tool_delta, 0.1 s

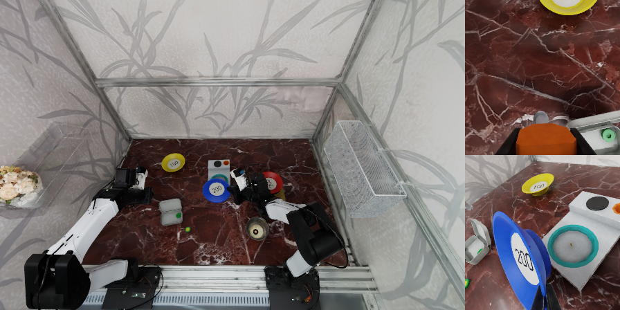R -21 798 443, -76 44 48, 63 31 71, 3. L -383 783 406, 1 87 48, 100 0 -1, 45. Camera 905, -1 78 63, 100 1 0

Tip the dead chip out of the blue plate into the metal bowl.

R503488488510510469497 L506531485481507506455
